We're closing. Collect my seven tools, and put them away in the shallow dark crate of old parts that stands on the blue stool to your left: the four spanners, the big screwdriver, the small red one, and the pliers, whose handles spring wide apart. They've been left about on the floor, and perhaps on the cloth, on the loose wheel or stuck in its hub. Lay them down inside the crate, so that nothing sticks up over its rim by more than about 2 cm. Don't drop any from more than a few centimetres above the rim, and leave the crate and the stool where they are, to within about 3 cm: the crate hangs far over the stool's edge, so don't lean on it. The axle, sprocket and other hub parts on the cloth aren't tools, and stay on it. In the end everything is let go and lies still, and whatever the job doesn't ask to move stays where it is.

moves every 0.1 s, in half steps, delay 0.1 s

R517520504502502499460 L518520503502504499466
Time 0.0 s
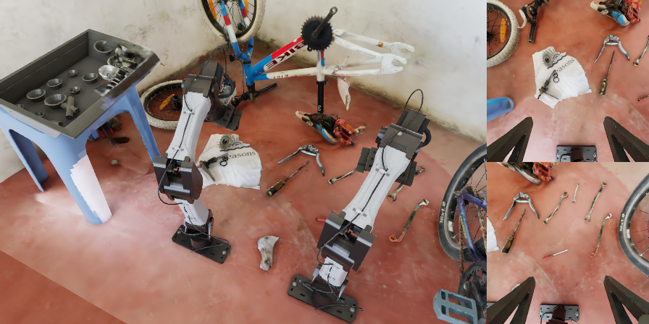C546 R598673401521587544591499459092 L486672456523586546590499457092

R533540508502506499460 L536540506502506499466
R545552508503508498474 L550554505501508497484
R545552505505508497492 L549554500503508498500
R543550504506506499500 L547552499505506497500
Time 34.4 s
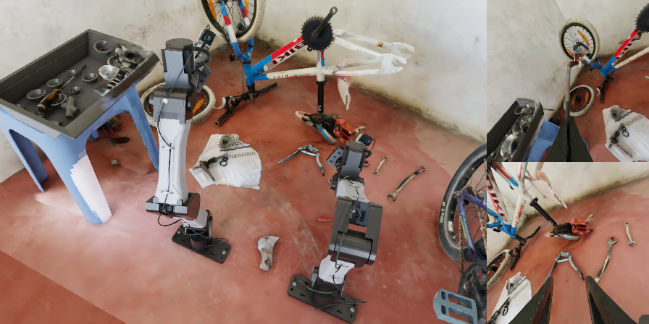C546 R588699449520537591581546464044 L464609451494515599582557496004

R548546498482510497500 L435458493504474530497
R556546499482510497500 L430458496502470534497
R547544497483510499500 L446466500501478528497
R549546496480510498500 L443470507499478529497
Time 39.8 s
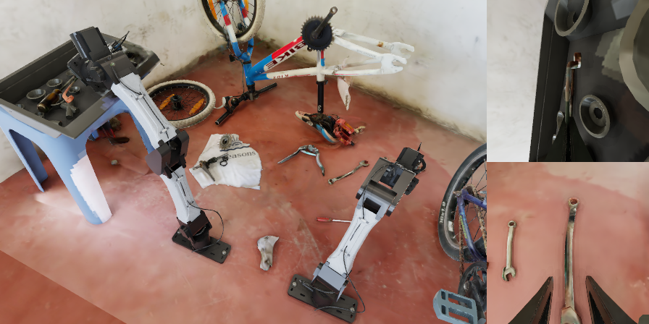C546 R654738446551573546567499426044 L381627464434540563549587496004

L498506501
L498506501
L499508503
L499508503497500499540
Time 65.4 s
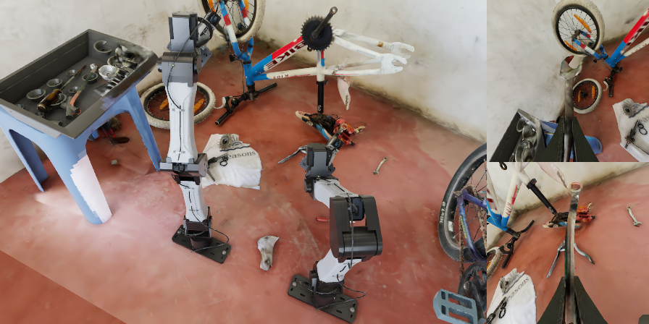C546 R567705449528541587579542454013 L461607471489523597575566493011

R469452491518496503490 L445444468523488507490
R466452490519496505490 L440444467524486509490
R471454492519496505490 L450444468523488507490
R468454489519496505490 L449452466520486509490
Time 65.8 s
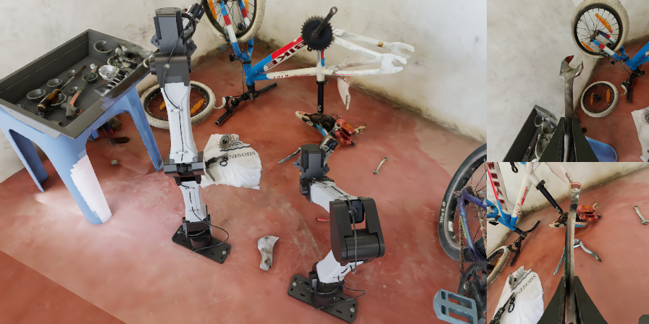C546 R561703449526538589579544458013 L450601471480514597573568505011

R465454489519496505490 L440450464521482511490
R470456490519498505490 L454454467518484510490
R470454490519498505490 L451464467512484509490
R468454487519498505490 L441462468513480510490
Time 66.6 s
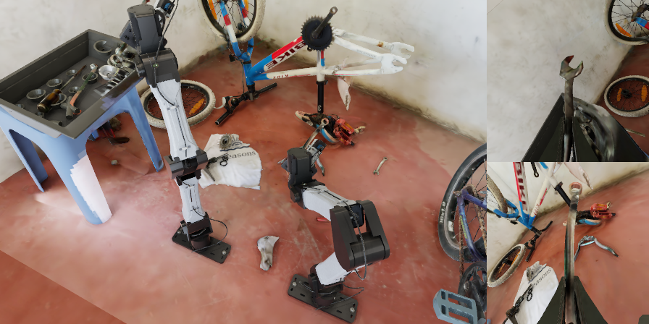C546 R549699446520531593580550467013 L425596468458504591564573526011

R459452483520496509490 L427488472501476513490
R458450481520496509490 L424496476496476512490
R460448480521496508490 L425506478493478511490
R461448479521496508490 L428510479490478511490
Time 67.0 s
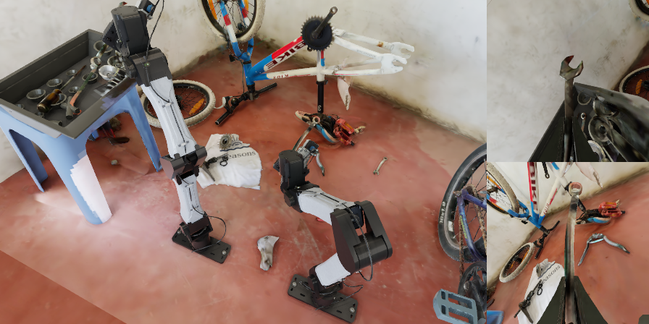C546 R541696444516526595580553472013 L411599468447507584558576530011

R463452478520496509490 L436514476487480510490
R463452478520496509490 L438518479485482509490
R462452476519494512490 L441526480484484508490
R462452476519494512490 L444524478483486510490
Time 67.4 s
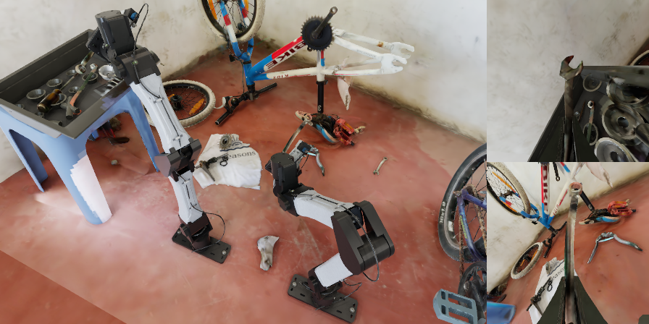C546 R534694442512522597580556477013 L399606468440515579555579526011

R462452476519494512490 L451528478481488507490
R462452476518494510490 L450538484477490505490
R477460481514498508490 L467524488484494505490
R481460481515498509490 L475514487488496507490
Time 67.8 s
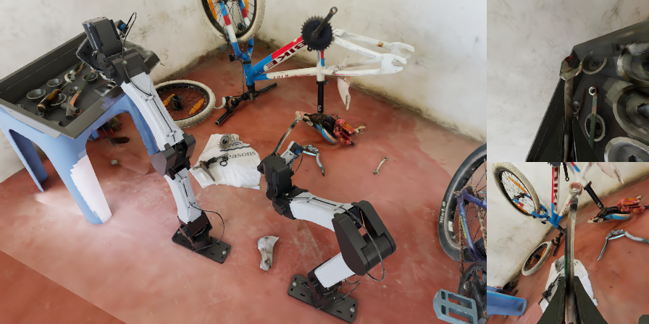C546 R527691440508518598579559483013 L389616467437527573555582517011

R482458483515498509490 L488504481489498509490
R478460483515496509490 L487514482487498506490
R486464485512498509490 L489510486490498504490
R489466486511498507490 L488510488492498502490
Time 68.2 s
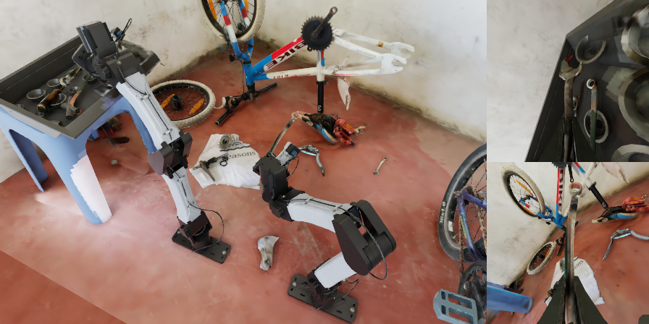C546 R523689438506515599578561486013 L386620467437532571554583511011

R490468487511498507490 L490506487493498504490
R488468488511496507490 L494498483494498506490
R488470488510496508490 L497496483496498505490
R491472489509496506490 L496498486496498505490
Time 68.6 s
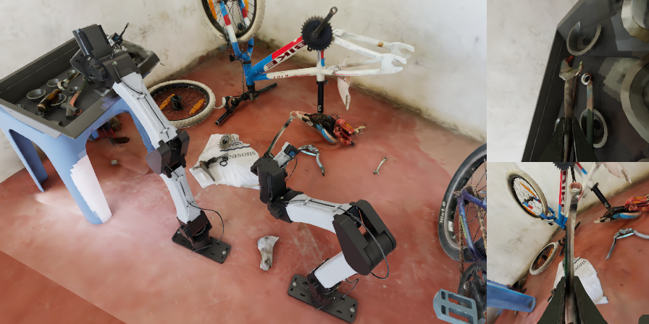C546 R522688437506513599578562488013 L384624467438537569555583505011

R491470489510496508490 L494498487498496504490
R491470489510498508490 L494498487498496504490
R489470490510498508490 L493502485497496502490
R492470491510498508490 L494500487
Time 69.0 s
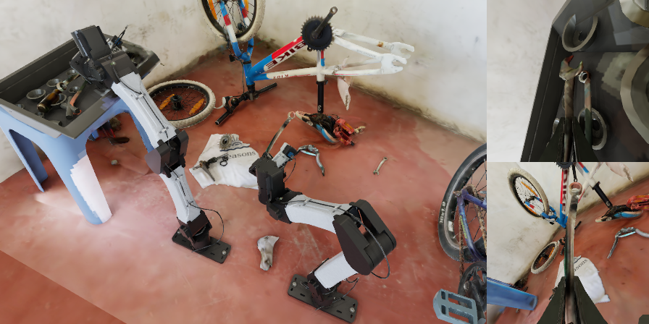C546 R520688437505513599578562488013 L383626467438539568555583503011

R496470493509498506490 L497496488
R499472494509498506490 L500490488
R497472495509498506490 L502486485
R497472495509498506490 L502484485503496505490
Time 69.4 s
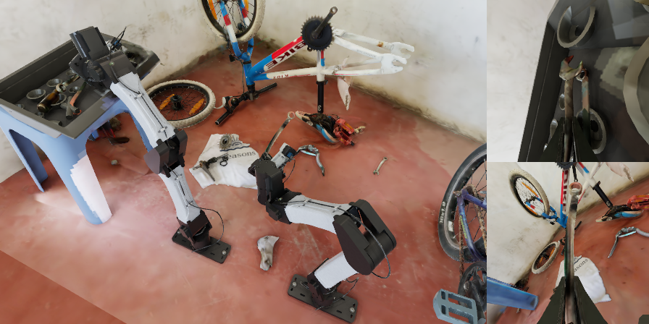C546 R520687436505512599577562488013 L382628467438541567556583501011

R497472495509498506490 L502482485503496505490
R500476496508498505490 L505480485503496505490
R500480496507498503490 L508474486504498507490
R501486497 L508474486504498507490
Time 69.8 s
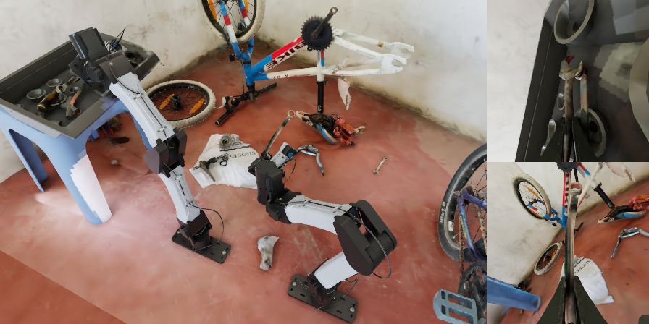C546 R519685436504510599576564490013 L381629467439542567557582500011

R499496498 L508476486504498507490
L508480490503498505490
L504492495
L498504501
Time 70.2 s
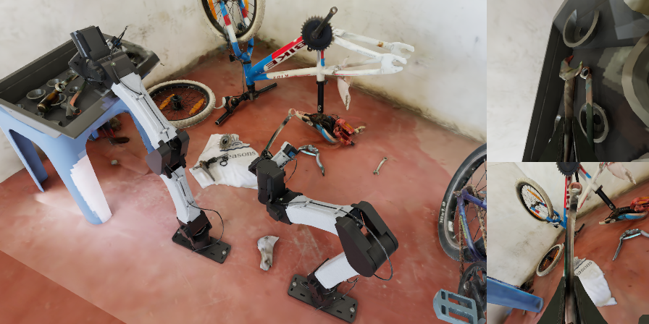C546 R520684436504508600575565491013 L383625465437538567554584503011

L496508505
L496508505
L496508505
L496508505
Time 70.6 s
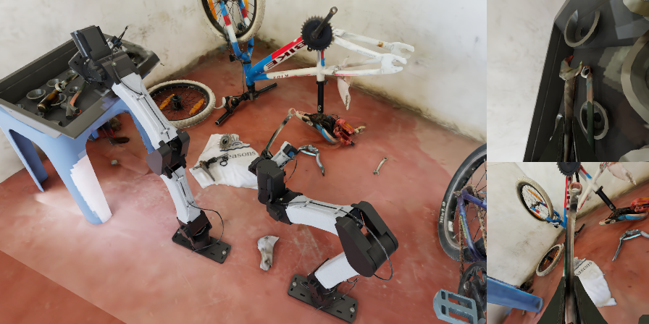C546 R520684436504508600576565492013 L383625465436538567554584503011

L496508505
L497508507
L496506505
L498504504
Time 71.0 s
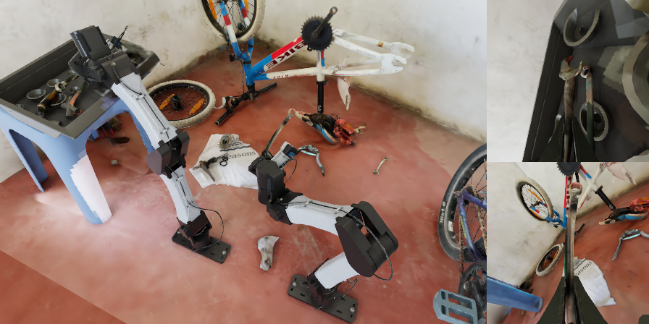C546 R520684436504508600576565492013 L382626465437539567554584503011

hold
hold
hold
L503498501500500500535
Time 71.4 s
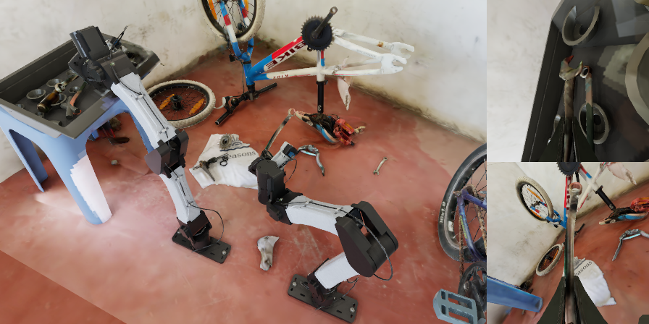C546 R520684436504508600576565492013 L382626465437539567555584502011

L503498501500500500535
L500500500500500500523
L497510502
L497510502
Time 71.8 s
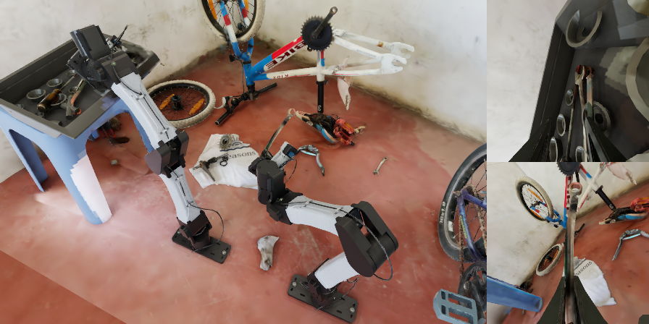C546 R520684436504508600576565492013 L382625465436538567553584503044

L498510501
L513474499513504502500
L529436498529508505500
L554404493542514507500
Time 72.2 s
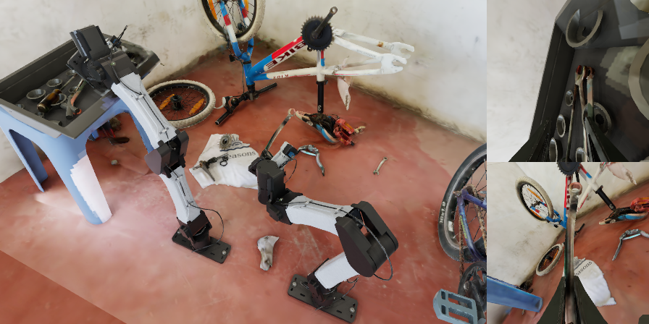C546 R520684436504508600576565492013 L382624466436536568553585504044

L582382480550518505500
L600388476548522498500
L604404478544524492500
L602428486537524484500
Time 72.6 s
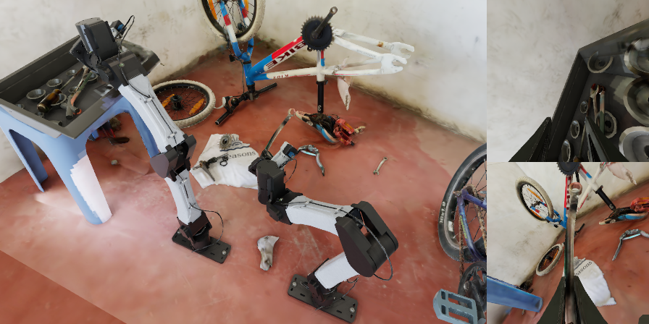C546 R520684436504508600576565492013 L393607463441516579550584520044

L600442490534526479500
L605458492529526475500
L612466487525528473500
L614480486521528469500
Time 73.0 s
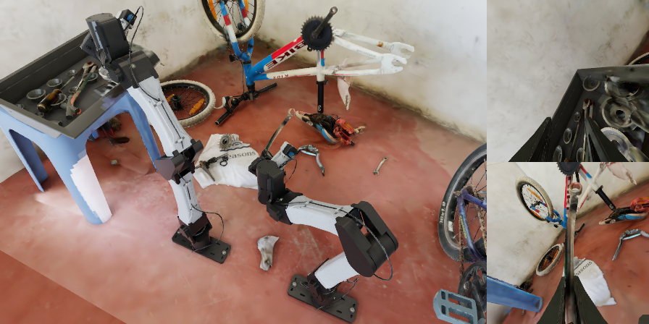C546 R520684436504508600576565492013 L406601462451510587561576525044

L607496491514528466500
L597512497509526461500
L592520500504526460500
L591526498501524460500
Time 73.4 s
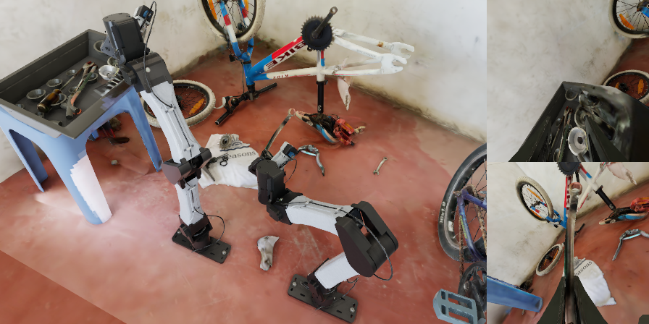C546 R520684436504508600576565492013 L420601461463513592573565520044

L592524497502524461500
L594522492503524463500
L591526488500524462500
L589532488496524463500
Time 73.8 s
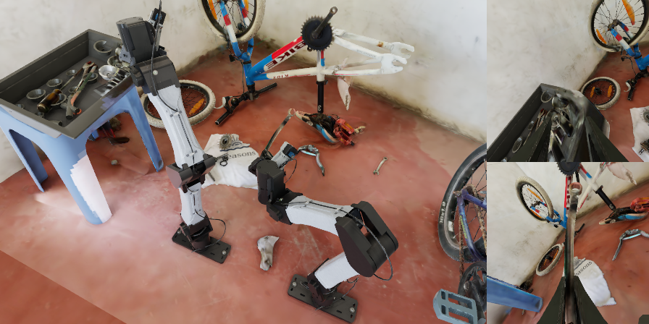C546 R520684436504508600576565492013 L434606462478520595585551509044

L586536491493524462500
L585538493491526463500
L585538493491526463500
L585538490491526463500
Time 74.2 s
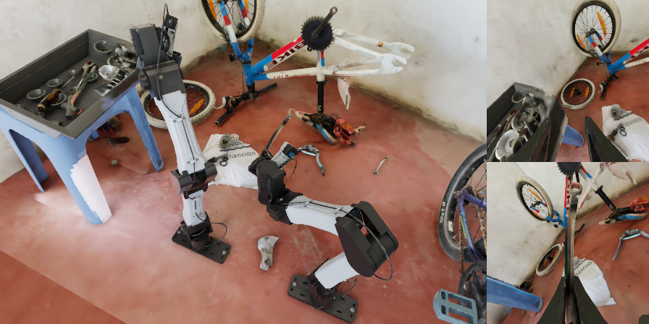C546 R520684436504508600576565492013 L447612461494527596593537496044

L586540487491526466500
L583540486491526466500
L581538487492526468500
L580538488492526468500
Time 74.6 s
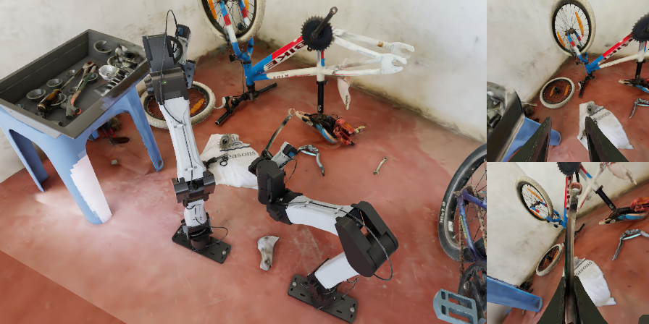C546 R520684436504508600576565492013 L461621459514534593596519479044

L580540488492526468500
L580542488490526469500
L579542487490526469500
L576546486488526470500
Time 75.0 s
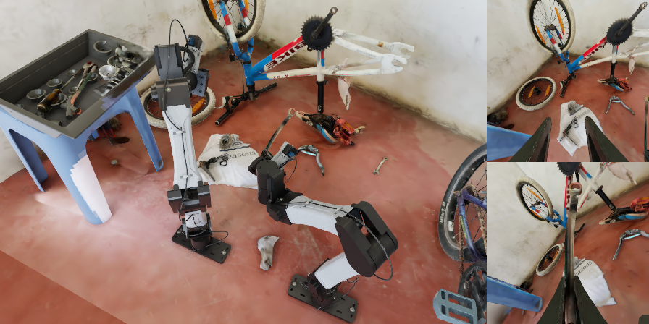C546 R520684436504508600576565492013 L474629459531535588593505465044

L573548485488526470500
L572550484487526471500
L571550482487526471500
L571552482486526473500
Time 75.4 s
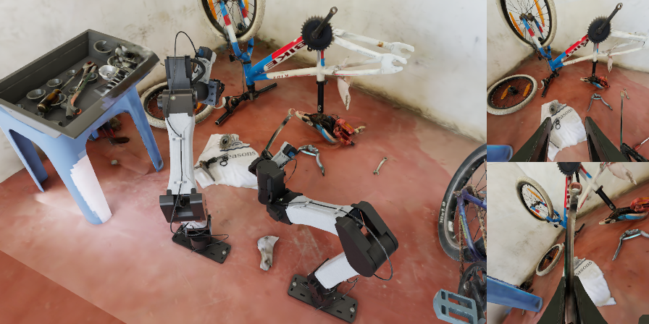C546 R520684436504508600576565492013 L483637458545536582589493454044

L570554480485526472500
L567554480483526473500
L566556478482524474500
L565556476482524474500
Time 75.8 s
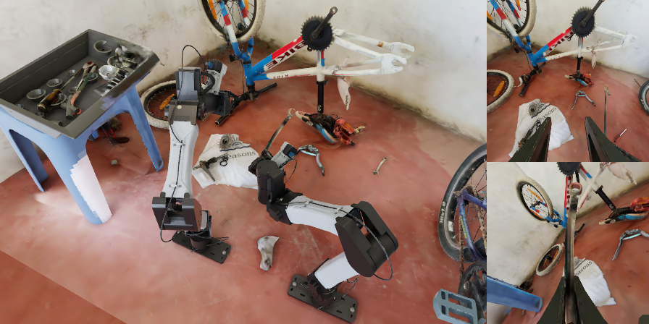C546 R520684436504508600576565492013 L495648456560535571580479443044

L564556475480524475500
L562556471480524475500
L562556471478524476500
L563556468478524476500
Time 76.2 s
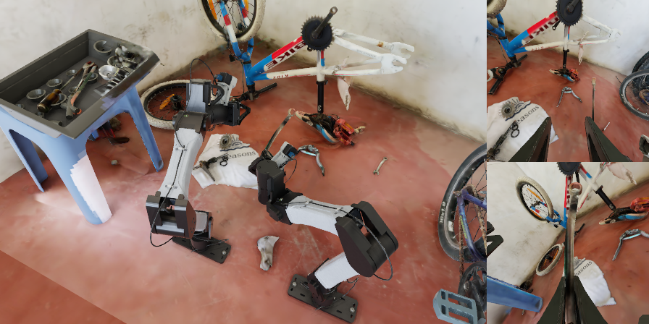C546 R520684436504508600576565492013 L505658454572534561569466437044

L562556467476524477500
L556552465476522477500
L550544467479520480500
L542534469482516483500
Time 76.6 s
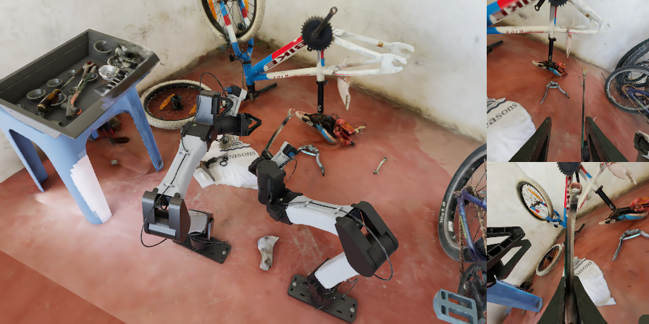C546 R520684436504508600576565492013 L514667450581532549559453434044

L528518476487512487500
L521514477488510488500
L521510477491510489500
L523514476491512489500
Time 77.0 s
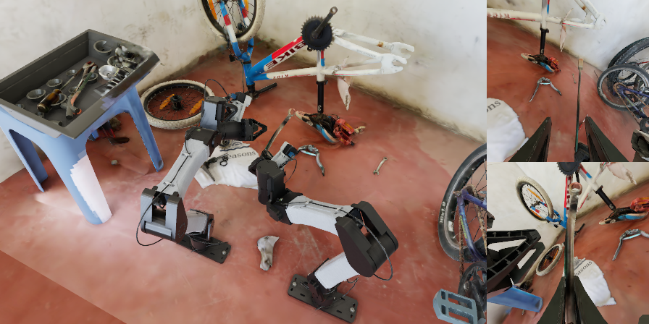C546 R520684436504508600576565492013 L517671448585531544553447434044

L520512479494510490500
L518510480495510491500
L516510481493510493500
L516508481495510491500
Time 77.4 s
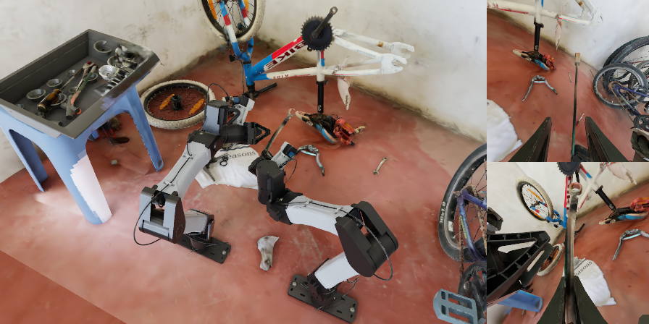C546 R520684436504508600576565492013 L520673447587529541550445433044

L517508482495510491500
L513506483494508494500
L508502486495506496500
L504500488498504497500
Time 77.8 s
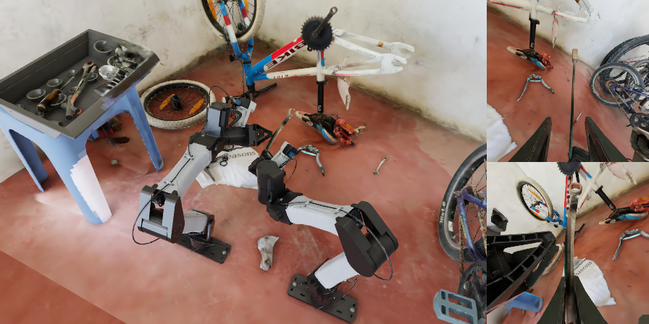C546 R520684436504508600576565492013 L521674446588528538547443433044

L504500488498504497500
L505500490498504497500
L505500490
L504500491
L503498493
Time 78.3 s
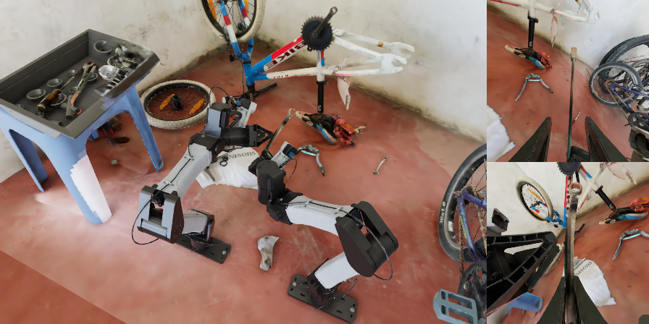C546 R520684436504508600576565492013 L522674445589527537546442433044

L501498497
hold
hold
hold
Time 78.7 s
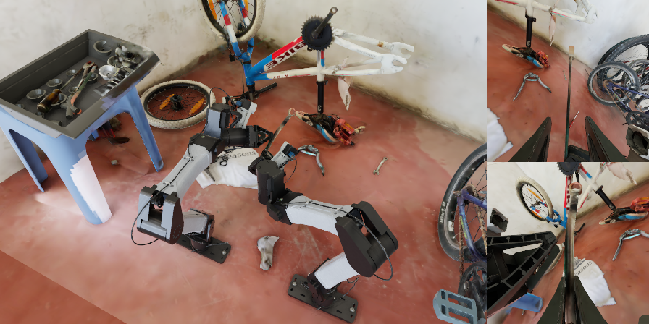C546 R520684436504508600576565492013 L522674444589527536545441433044

hold
L514504508
L526508512
L531516516
L518522517493494504500
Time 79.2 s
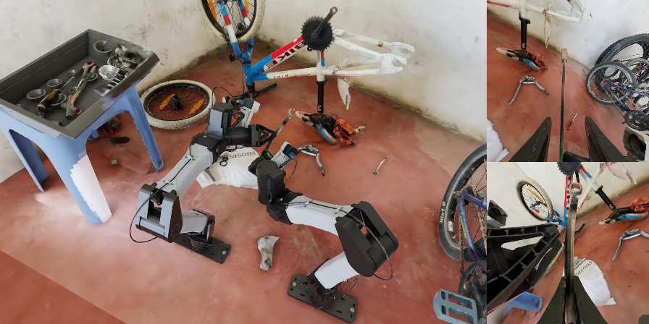C546 R520684436504508600576565492013 L525673444591525534542442430044

L513520518495494503500
L513514518497494502500
L515516517498494504500
L514516515496494505500
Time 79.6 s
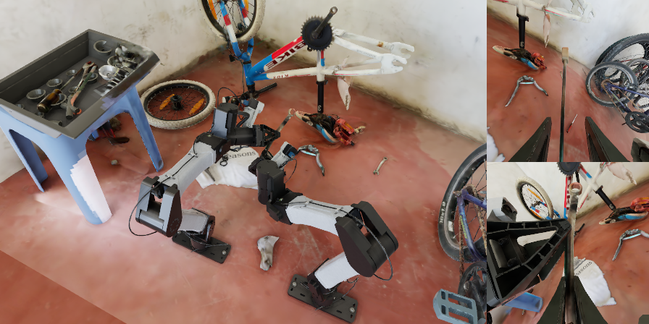C546 R520684436504508600576565492013 L528674446591525534542441431044

L512516516498494504500
L513512518499494503500
L512512516499494503500
L506512513497494502500
